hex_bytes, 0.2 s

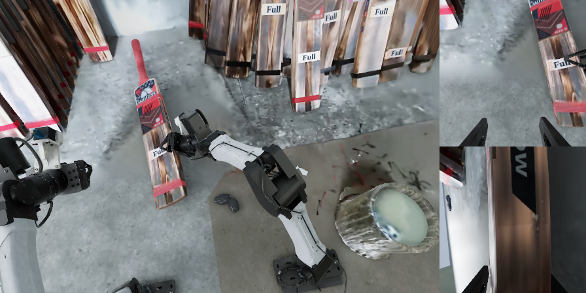R -189 730 365, -80 59 13, 61 78 14, 56. L -360 526 198, -10 82 56, 98 0 17, 58. Camera 783, 0 89 45, 100 0 0

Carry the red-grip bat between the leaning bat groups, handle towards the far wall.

7F67F37FD8157EB8231DC800800800800800800634
